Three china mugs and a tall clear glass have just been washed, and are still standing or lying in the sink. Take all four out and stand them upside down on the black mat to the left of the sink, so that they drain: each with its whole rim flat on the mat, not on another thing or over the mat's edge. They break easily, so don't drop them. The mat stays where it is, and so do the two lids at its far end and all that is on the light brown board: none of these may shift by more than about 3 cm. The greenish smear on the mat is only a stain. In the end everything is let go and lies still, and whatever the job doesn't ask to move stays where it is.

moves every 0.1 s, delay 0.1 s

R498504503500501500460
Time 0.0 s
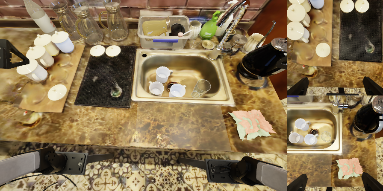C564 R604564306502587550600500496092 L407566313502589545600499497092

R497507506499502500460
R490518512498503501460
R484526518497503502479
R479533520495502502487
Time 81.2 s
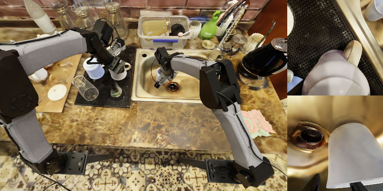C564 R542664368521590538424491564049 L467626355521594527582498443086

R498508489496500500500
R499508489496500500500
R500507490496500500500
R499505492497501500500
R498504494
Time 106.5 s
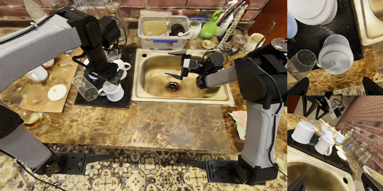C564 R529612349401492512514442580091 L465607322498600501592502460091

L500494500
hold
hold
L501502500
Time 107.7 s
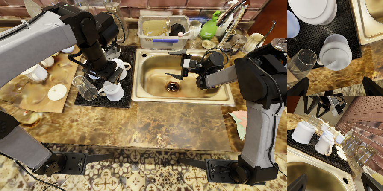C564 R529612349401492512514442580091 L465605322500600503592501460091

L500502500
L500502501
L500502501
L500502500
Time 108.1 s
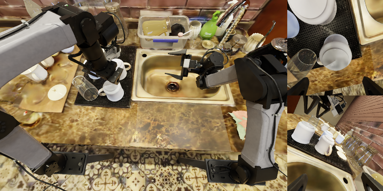C564 R529612349401492512514442580091 L465605322500600503592501460091

L500502500
done
